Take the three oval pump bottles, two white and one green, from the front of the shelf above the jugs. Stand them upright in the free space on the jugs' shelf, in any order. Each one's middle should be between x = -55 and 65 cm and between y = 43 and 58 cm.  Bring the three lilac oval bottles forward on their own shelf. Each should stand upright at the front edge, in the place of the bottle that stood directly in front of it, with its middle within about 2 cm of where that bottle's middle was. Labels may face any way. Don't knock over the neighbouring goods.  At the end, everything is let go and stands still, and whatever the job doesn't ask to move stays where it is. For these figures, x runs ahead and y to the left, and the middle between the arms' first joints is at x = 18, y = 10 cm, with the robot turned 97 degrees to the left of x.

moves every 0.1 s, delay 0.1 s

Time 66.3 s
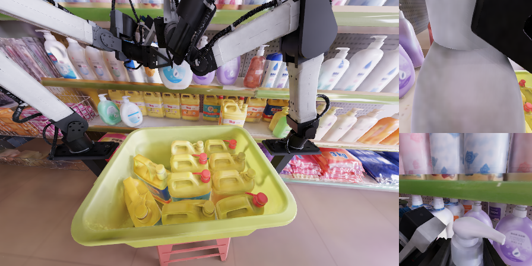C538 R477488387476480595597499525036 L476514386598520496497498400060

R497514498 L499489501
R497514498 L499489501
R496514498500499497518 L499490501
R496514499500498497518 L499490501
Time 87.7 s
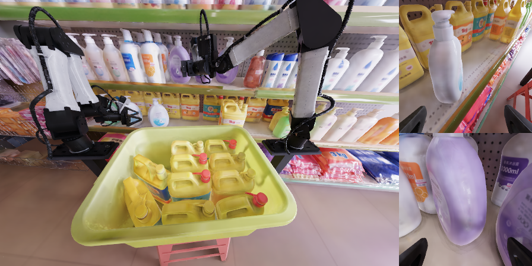C538 R488524429453517587588499548094 L411588409580529553556499417094

R478491527501497501500
R479493524
R480496522
R480499519
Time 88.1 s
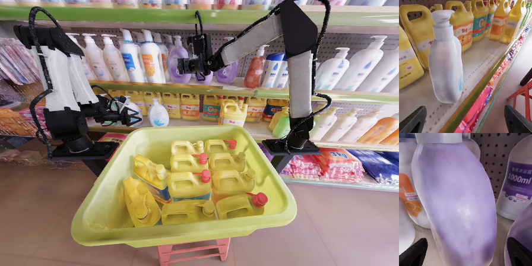C538 R482523438452516586587500549094 L411588409580529553556499417094

R480499516
R486499510
R491499506
R495498504
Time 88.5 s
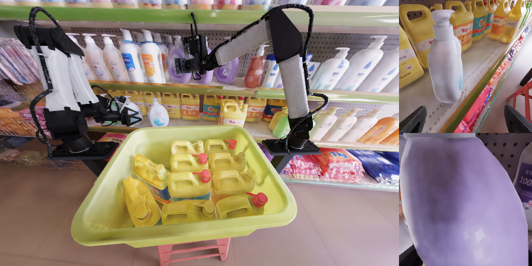C538 R478523442451516586587500550094 L411588409580529553556498417094

R496496504
R496496504501500500460
R496496504501500500460
R498496504501501500460
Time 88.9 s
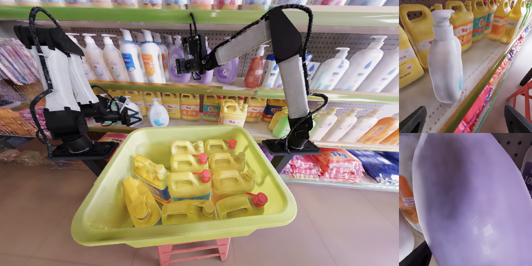C538 R476524442449517584586499552072 L411588409580529553556498417094

R501496504501502500460
R502496504501502501460
R502497504501502502460
R502497503
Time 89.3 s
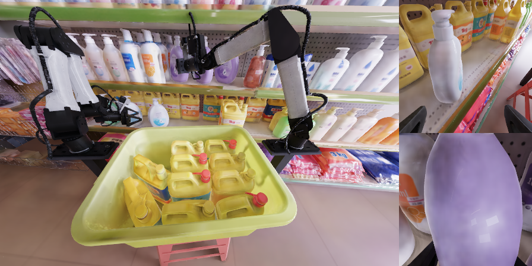C538 R476524442449518584585498552063 L411588409580529553556498417094

R502496491501499502490
R502495479501496502490
R502495466501493502490
R502494455500490501490
R502494449499486499490
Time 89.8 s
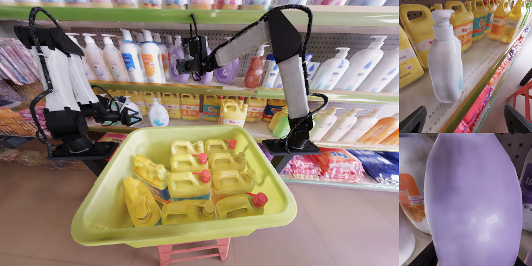C538 R477524441448515584585499552063 L411588409580529553556498417094

R498493447499483499490
R495493454499484500490
R493492458498483501490
R492492459498480502490
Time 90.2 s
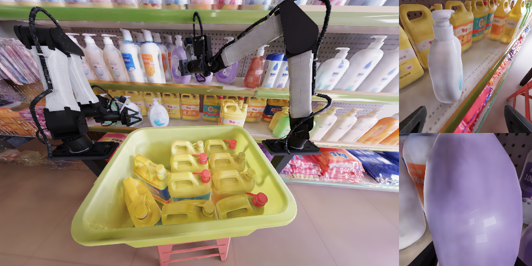C538 R479524434444516581582496557063 L411588409580529553556498417094

R492492458498477502490
R492492457498475503490
R491492462498478503490
R491492462498479503490
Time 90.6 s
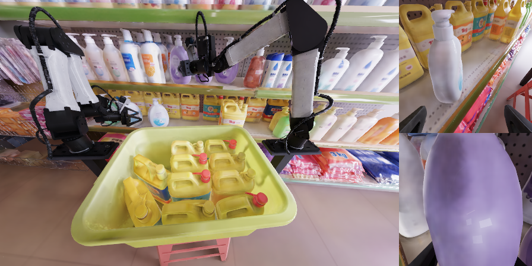C538 R480524430436517575575496566063 L411588409580529553556498417094

R491492462497479503490
R492492460497478503490
R492492459497477503490
R492492458497477503490
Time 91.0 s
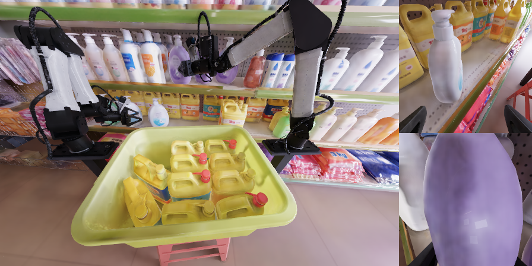C538 R480524428430517569570496572063 L411588409580529553556498417094

R492492459497479503490
R491492461497482503490
R491492463497484503490
R491492465497485503490
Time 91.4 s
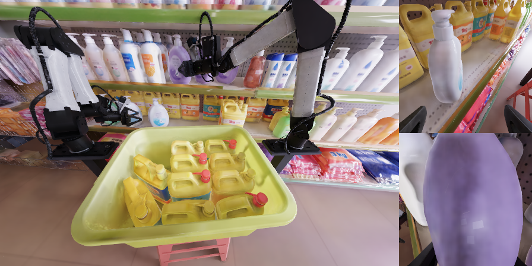C538 R480524426425517564565496576063 L411588409580529553556498417094

R492492465497485503490
R491492465497485503490
R491492468497487503490
R491492474497489503490
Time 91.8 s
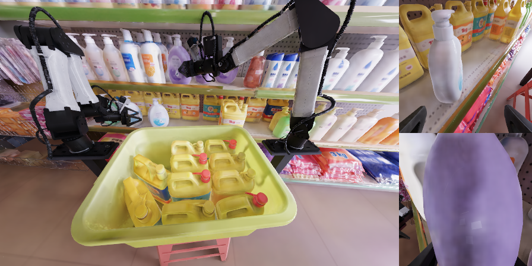C538 R480524423422517561561496579063 L411588409580529553556498417094

R491492481498492503490
R493492487499494503490
R493493487499494503490
R493493487499494503490
R493493487499494503490
R493493487499494503490
R493493487499494503490
R493493487499494503490
R493493487499494503490
R493493487499494503490
R493492487499494503490
R490493490499494503490
R488493493499494503490
R486492495499494503490
R486492495499494503490
R484492497499494503490
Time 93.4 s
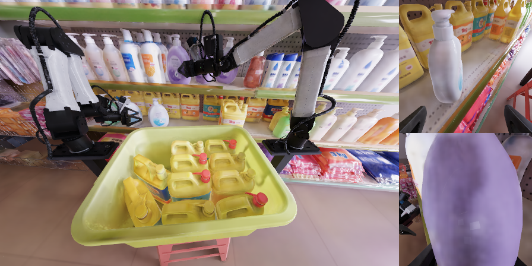C538 R480524421421518558559497581063 L411588409580529553556498417094

R482492499499494503490
R480492501499494503490
R479492502500494504490
R480492501501494504490
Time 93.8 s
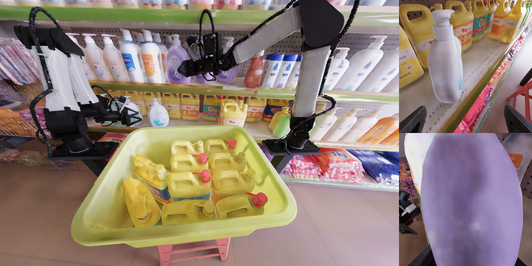C538 R480524421421520558559498581063 L411588409580529553556498417094

R482492501502495504490
R484492500502495504490
R484492500502495504490
R484492500502495504490
R484492500502495504490
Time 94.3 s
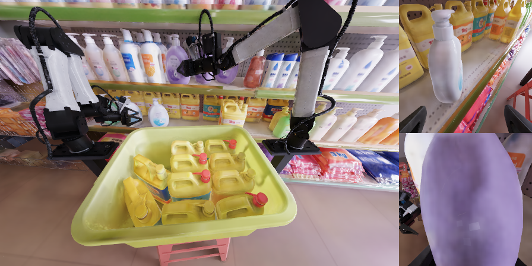C538 R478524422420520557558499582063 L411588409580529553556498417094

R486492500502496504490
R488492500502497504490
R490492500502497504490
R494493500502498503490
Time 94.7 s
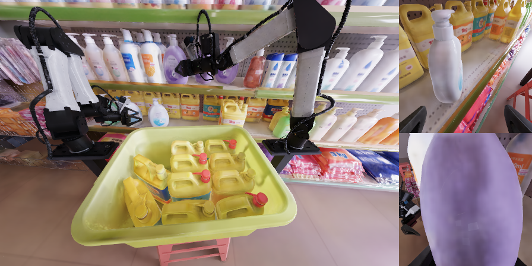C538 R476524422419520555556499583063 L411588409580529553556498417094

R497493500502499503490
R497493500502499503490
R498493500501499503490
R498493500501500503490
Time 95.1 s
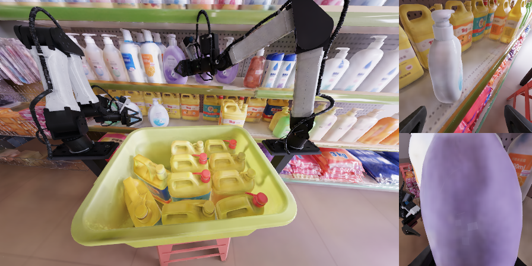C538 R475524422418520554555499583063 L411588409580529553556498417094

R498493500501500503490
R498493500501500503490
R498493500501500503490
R498493500501500503490
R498493500
R499493500
R499494500
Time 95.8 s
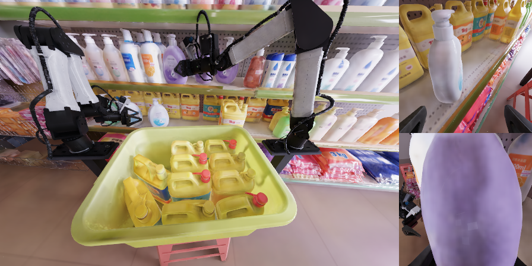C538 R475524422418519554555499584063 L411588409580529553556498417094

R499494500
R501493503
R504493506
R504494506501500502533
R504494506501500502533
R504495506502501501527
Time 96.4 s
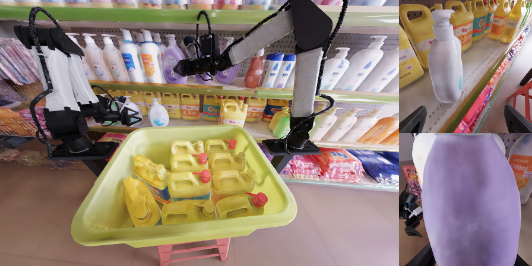C538 R473521420415515550551502586080 L411588409580529553556498417094

R514512518501508494500
R516518519500510492500
R516518519501510491500
R516518519501509491500
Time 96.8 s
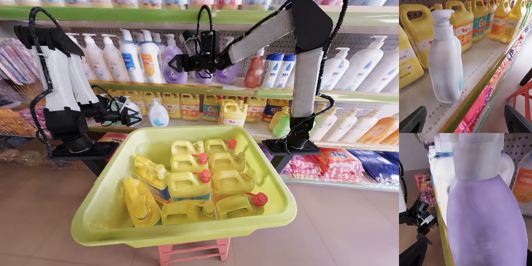C538 R471517418412510547547504588095 L411588409580529553556498417094

R515518518500509492500
R514518517500509492500
R523516509499508493500
R532514502498508494500
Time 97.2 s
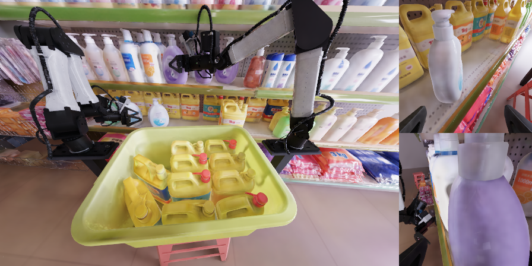C538 R472518419413511547548501588095 L411588409580529553556498417094

R542508494498507495500
R546492489500506498500
R546481488501505501500
R545482488501505501500
